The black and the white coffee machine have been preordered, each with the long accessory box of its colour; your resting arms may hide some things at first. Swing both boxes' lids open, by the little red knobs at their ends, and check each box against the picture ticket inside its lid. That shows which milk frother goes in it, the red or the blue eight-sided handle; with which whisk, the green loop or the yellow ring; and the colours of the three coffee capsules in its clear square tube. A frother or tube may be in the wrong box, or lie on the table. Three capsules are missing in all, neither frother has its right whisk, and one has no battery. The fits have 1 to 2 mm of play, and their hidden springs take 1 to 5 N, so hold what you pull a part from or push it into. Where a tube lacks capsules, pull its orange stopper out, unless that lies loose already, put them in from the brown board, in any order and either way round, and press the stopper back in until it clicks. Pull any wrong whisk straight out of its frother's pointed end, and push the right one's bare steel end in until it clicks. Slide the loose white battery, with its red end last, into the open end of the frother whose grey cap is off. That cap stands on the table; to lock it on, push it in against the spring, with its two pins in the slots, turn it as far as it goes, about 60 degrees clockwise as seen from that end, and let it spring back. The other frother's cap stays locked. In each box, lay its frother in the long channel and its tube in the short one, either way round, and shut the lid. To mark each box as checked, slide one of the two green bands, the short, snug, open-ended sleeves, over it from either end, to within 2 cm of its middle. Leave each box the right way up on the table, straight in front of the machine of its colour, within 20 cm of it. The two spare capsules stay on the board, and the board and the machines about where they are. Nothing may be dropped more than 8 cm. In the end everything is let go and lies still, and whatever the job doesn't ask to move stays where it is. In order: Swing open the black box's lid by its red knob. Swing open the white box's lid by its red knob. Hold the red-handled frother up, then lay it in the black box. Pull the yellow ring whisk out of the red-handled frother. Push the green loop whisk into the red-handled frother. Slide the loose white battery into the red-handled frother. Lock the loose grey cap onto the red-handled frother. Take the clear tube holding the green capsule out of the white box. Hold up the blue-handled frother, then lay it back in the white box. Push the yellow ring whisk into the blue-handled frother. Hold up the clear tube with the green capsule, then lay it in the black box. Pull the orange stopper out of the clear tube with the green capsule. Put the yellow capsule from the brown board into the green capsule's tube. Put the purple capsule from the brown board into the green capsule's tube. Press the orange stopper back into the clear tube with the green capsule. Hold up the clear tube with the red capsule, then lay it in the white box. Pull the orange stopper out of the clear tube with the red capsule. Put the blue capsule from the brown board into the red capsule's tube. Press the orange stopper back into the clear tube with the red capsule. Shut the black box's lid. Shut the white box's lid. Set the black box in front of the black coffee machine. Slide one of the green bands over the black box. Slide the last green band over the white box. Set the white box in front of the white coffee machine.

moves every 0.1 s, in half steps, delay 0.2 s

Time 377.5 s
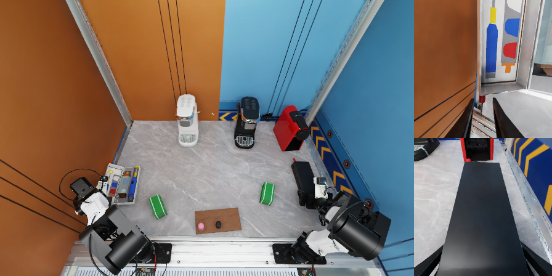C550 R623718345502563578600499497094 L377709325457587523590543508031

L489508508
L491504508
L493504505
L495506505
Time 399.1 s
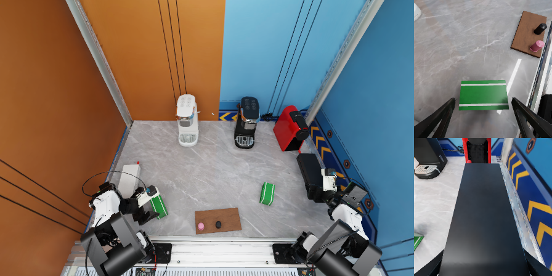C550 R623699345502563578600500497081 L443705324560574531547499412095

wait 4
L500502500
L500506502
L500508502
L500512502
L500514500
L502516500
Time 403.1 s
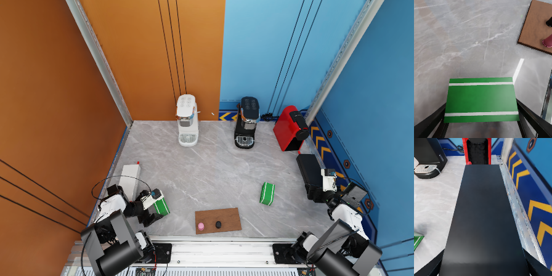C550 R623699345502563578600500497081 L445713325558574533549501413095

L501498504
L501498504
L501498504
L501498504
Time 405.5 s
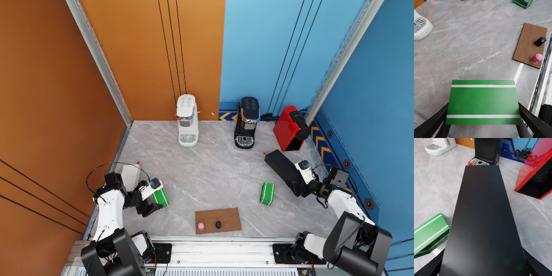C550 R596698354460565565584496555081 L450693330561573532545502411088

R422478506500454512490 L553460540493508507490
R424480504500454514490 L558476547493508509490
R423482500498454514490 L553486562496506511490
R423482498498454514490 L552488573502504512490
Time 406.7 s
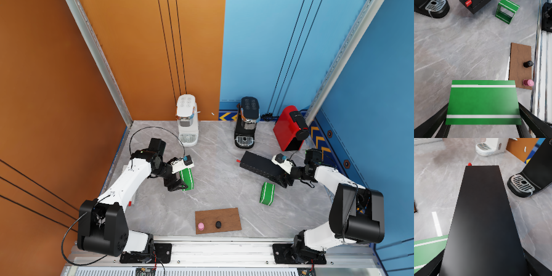C550 R575698362435566539545492589081 L478687348560579509523494403088

R422486480487454520490 L555518566511512508490
R424486480487454520490 L547534555511510508490
R429486475485458521490 L537542543509508509490
R442484467483470521490 L524528539511504506490
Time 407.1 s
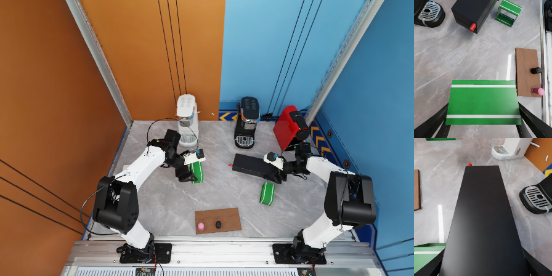C550 R567700366430566526526491596081 L488691356559581503514494401088

R445482462481472521490 L528508536515502504490
R445480462479474522490 L532490533516500501490
R444480465479474522490 L537486530514498502490
R446480464477476522490 L535488529512498502490
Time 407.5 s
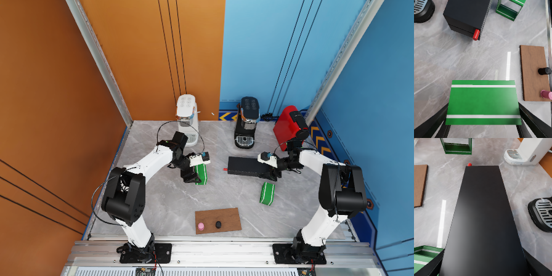C550 R561701368427567516511488599081 L493696357557582501511494401088

R453480459475480522490 L527492528511496502490
R459478458475486522490 L523492527511496502490
R462478455475492522490 L521490527510496500490
R464476455473494521490 L523490527512496500490
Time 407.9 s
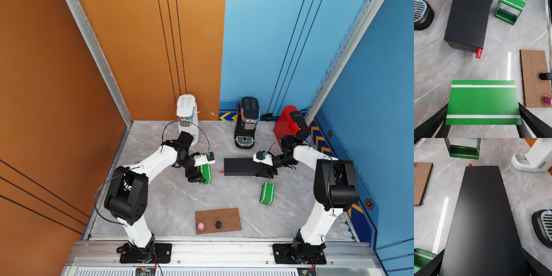C550 R557702369426567511503487599081 L497696357557582501510494401088

R464476455473496521490 L523490527512496500490
R469476456473496521490 L518490525512496502490
R473476458475498520490 L512490526511496502490
R475476459473498521490 L508490527511496502490
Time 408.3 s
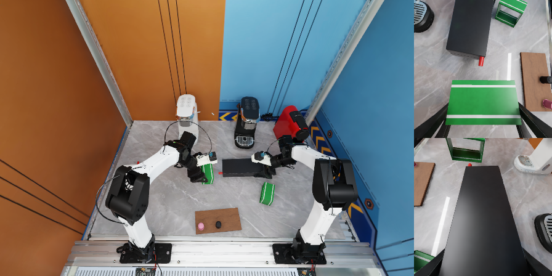C550 R556702368426567509501488599081 L499696357558582502511494401088

R477476457473498521490 L506490527510496500490
R477476457473498521490 L504490526510498500490
R478478461475498520490 L506490525510498500490
R480480465477498518490 L505490521510498500490
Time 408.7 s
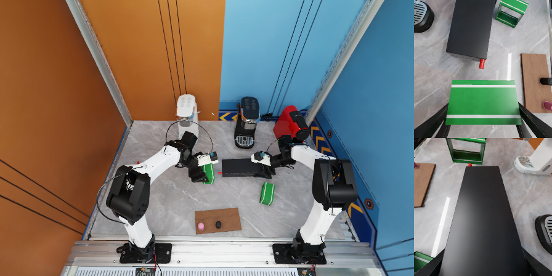C550 R555701368425565508501489599081 L499696358557582503512495401088

R485484470480498513490 L503494516508498501490
R490490475483500509490 L501498506
R495496483489500506490
R498500486492500501490
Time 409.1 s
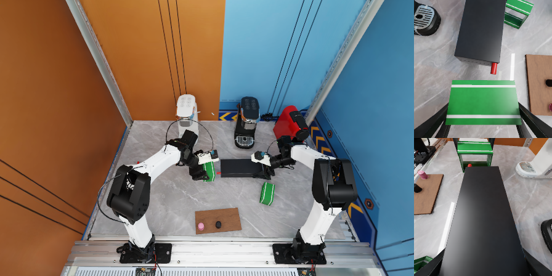C550 R553699365421561504501495600081 L500695361557582506512499401088

R501504492
R501504494
R502504498
R502504498
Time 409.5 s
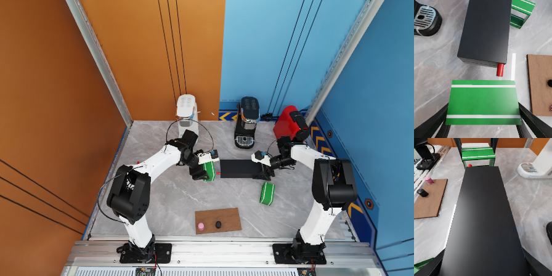C550 R552698364420560502501498600081 L500695361557582507513499401088

R502504498
R502504498 L506498499
R502504498 L512498500
R502504500 L516498501500502498490
R502504498 L519498505
R502504498 L520498509
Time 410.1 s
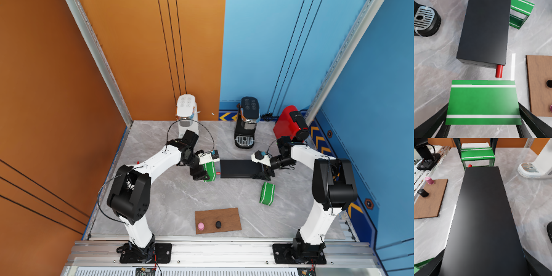C550 R552698364420560502501498600081 L501695360557582506512499401088

R502504500 L522500511499500496490
L516502510
L516502510
L517502507
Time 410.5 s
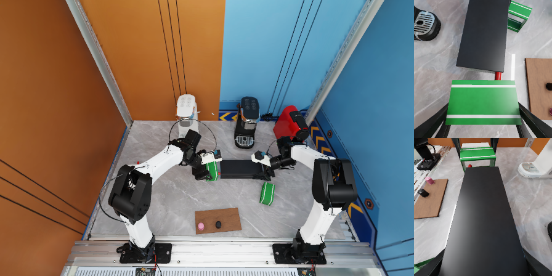C550 R552699364420560502501499600081 L504694360558581506511499401088

L517500507
L517502507
L520502509497500496490
L515502508
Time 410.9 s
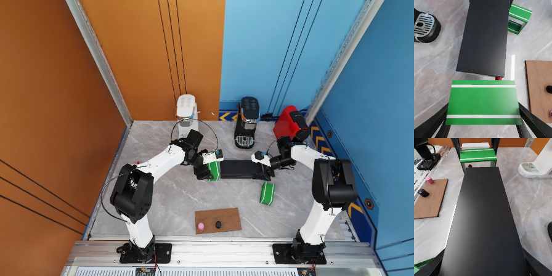C550 R552699364420560502501499600081 L506694361558581506511499401088

L511504506
L507502505
L507502505
L507502505
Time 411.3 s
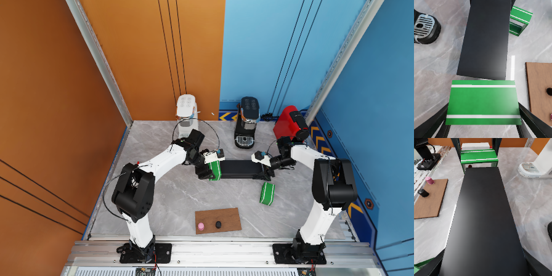C550 R552699364420560502501498600081 L507694361558581506512499401088

L507502505
L505502503
hold
hold
hold
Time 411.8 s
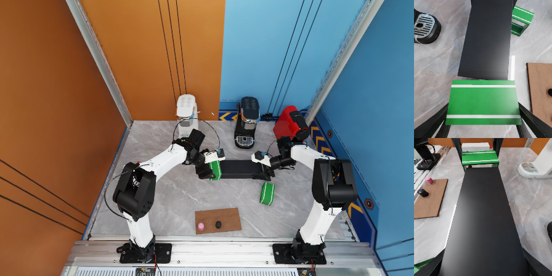C550 R552699364420560502501498600081 L507695362558581506512498401088

hold
hold
hold
hold
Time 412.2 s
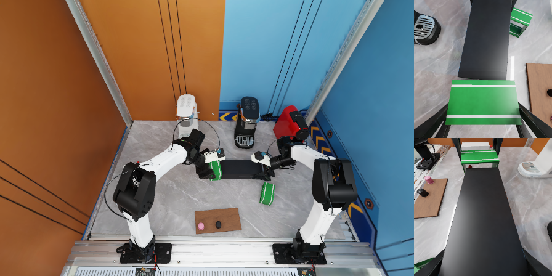C550 R553699364420560502501498600081 L508694362559580505511498401088

hold
L501504504
L501506508
L502508510
L502510510502500498490
L503508508
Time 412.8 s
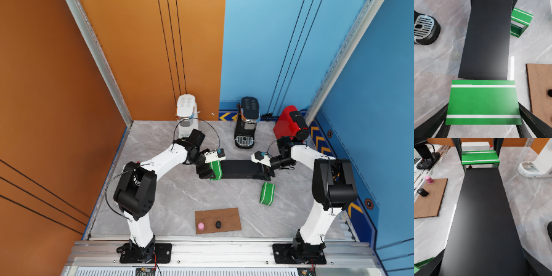C550 R553699364421561502501498600081 L508696362559581505511497401088

L508506509
L509504507
L513502506
R498498498 L515496506
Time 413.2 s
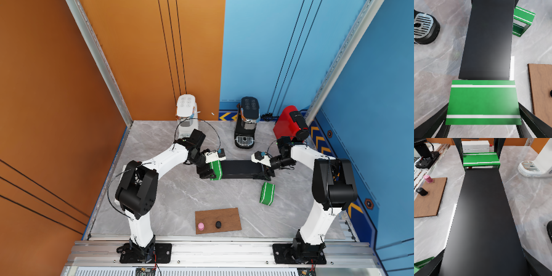C550 R553699364421561502501498600081 L508697363559581504511497401088

R498498498 L517494505503502495490
R498496498 L521494505504508489490
R497496496 L525494502505514481490
R497498496 L529492501506522473490
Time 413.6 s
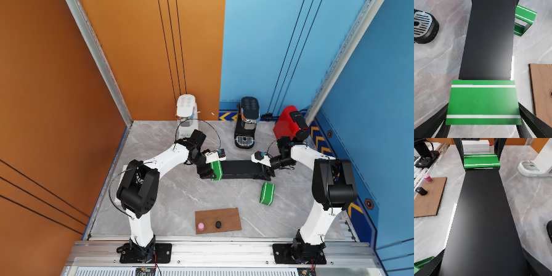C550 R553699364421561503502498600081 L509698363559580504511496401088

R497498496 L532490499505526467490
R495496497 L530490497505522471490
R493496497 L528488496504516477490
R493496497 L525486494505512483490
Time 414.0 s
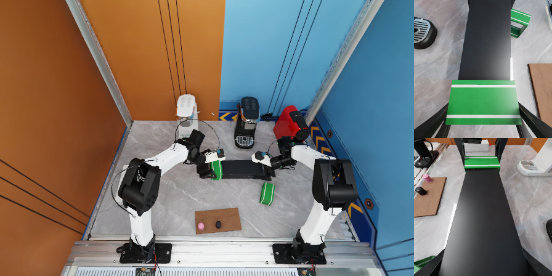C550 R554699364421561503502498600081 L509698364565576500504496400088

R493496497 L525486492504510485490
R493496497 L525486492504508485490
R493496497 L523486492502508486490
R493498497 L523486492502506486490
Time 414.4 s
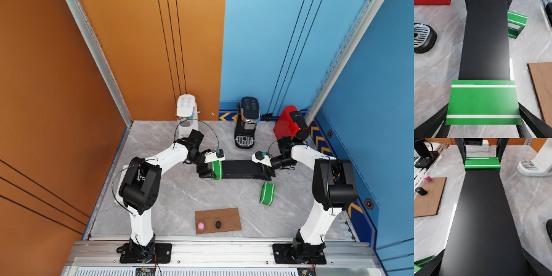C550 R553699364421561503502498600081 L510698364567574499501498400088

L514490496501504492490
R506504501
R507504503
R507504503
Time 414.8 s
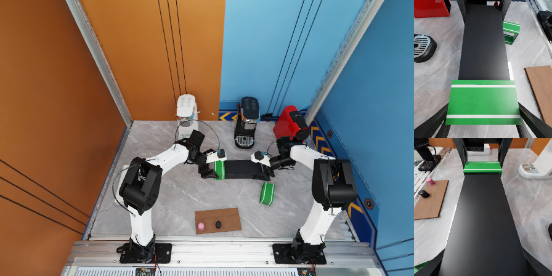C550 R552698363420559502501499600081 L513697363571570498498499400088

R507504503
R507504503
R507504503
R507504503
R506504501
R506504501
R506504501
R504504501
R504504501
R504502501
R504502501
R502502500
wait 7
L508500499500500498490
L520498499
L530498499501502494490
L540498500501504492490
L553494502501504492490
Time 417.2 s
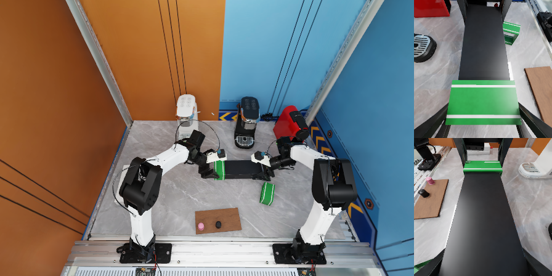C550 R552699363420560501501499600081 L514697363570571498499498400088

R499498504 L567492501500504490490
R497496505 L575488502502504489490
R490494504 L583484501502504488490
R488492504503498506490 L585482498502504486490
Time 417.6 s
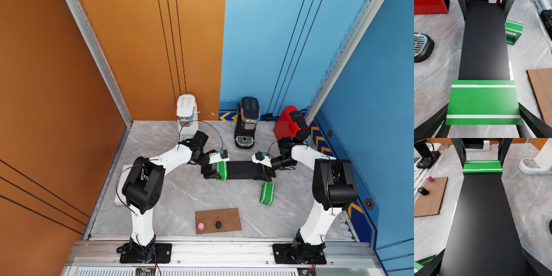C550 R554700363422562502502500600081 L517698363569572498499498400088

R488492502501498506490 L583484501502504488490
R490492502501500506490 L573486502500504488490
R494492503 L565490504500504490490
R496494503 L557492503500502490490
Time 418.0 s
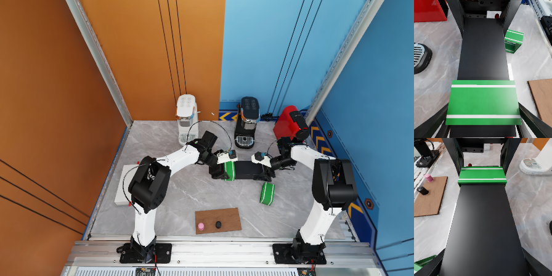C550 R553700363421562502501499600081 L528697363570571497498498400088

R498494500 L545492503503502491490
R498494498 L543492501503502491490
R498496498 L543492501503504491490
R498496498 L545492503503504491490
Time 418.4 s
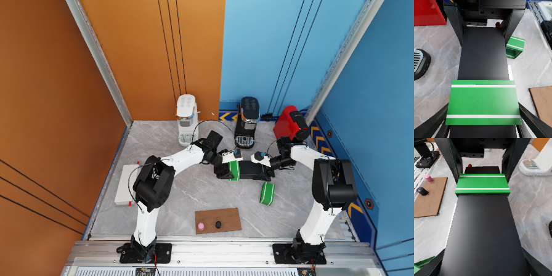C550 R553699363421562502502499600081 L531697363571571497499497400088

R498496500 L547492503503504491490
R500496500 L545494501503504491490
R500496500 L539494502503504491490
R500496500 L533494501503504491490
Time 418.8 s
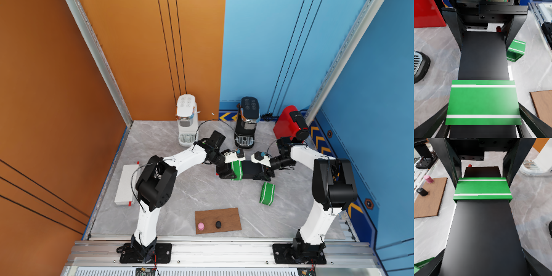C550 R553699364421561502502499600081 L534697363571571497499497400088

L531494501503504491490
L529494501503504491490
L529494501503504491490
L529494501503504491490
L526494500503504491490
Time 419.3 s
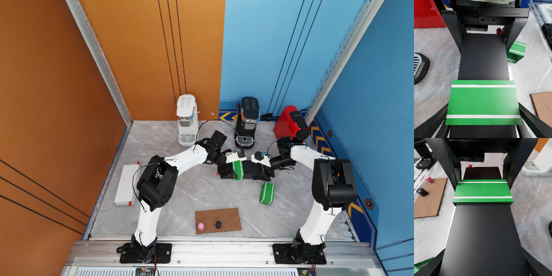C550 R553699364421561502502499600081 L535697363571571497499497400088

L518496499503504493490
L508496501
L502496502
hold
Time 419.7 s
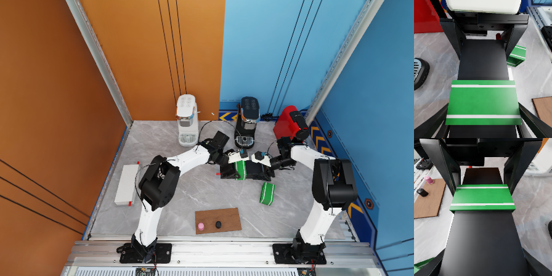C550 R553699364420561502502499600081 L538697363573569497498499400088

hold
L498498500500500498514
L498498500500500500508
L498498500500500500507
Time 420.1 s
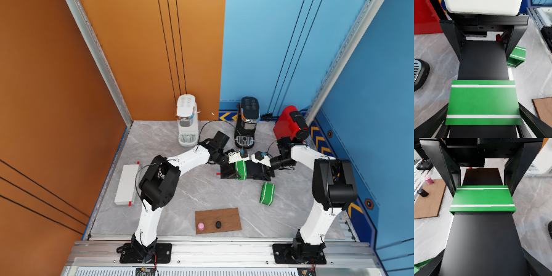C550 R553699364420560502502499600081 L539696363574567497497499400091

L490510502499498506500
L484520499498496511500
L482522499498496511500
L484522499498496511500
